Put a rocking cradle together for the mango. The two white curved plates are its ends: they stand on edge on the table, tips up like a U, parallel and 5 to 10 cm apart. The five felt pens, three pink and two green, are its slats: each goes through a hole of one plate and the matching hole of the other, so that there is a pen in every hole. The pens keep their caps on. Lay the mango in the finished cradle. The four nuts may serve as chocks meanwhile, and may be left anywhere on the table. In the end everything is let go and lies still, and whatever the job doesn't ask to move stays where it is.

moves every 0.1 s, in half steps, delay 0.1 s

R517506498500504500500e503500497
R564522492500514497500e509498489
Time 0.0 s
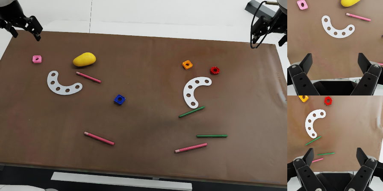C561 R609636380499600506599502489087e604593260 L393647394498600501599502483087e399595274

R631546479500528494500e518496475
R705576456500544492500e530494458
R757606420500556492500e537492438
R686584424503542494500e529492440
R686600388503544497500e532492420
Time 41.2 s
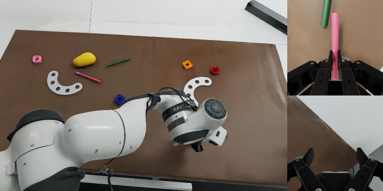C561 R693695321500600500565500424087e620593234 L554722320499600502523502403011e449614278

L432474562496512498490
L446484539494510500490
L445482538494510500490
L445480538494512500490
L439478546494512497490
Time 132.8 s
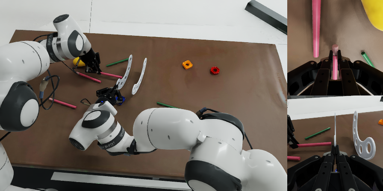C561 R472709381530531590595501468004e548627283 L445726412527596494524500597011e410613308

R503500500500500497495
R503502500500500497495
hold
hold
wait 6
L503500500
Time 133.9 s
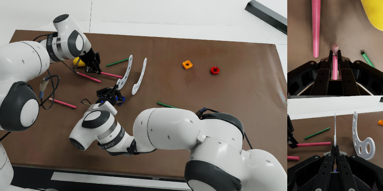C561 R472709381530531590595499468004e548627283 L445726412527596494524500597011e410613308

L504500502
L507500502
L508500500
L510500499
L511500498497502500490
L511500498
L511500498
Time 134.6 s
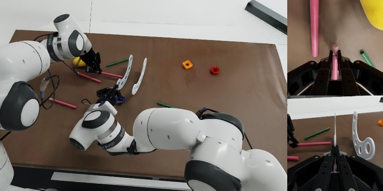C561 R472709381530531590595499468004e548627283 L445726413527596494524500597011e410614309

L510500496
L511500495
L511498495
L513498493
L511498495
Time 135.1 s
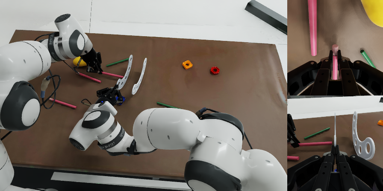C561 R472709381530531590595499468004e548627283 L446726413527596493525500597011e410614309

L511498495
L510498493
L510500493
L510500493
L510500493
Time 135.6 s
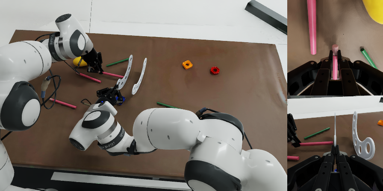C561 R472709381530531590595499468004e548627283 L447726413527596493525500597011e411614309

L510500493
L510500493
L509498495
L504498496
L501498499
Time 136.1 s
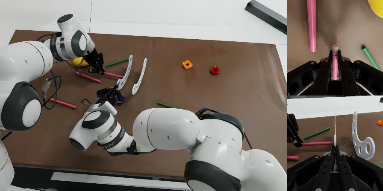C561 R472709381530531590595499468004e548627283 L449726412527596493524500597011e411614309

L499498499
hold
L499498499
hold
L501498499
hold
L501498499
L501498499
L501498499
L501498499
L504498499
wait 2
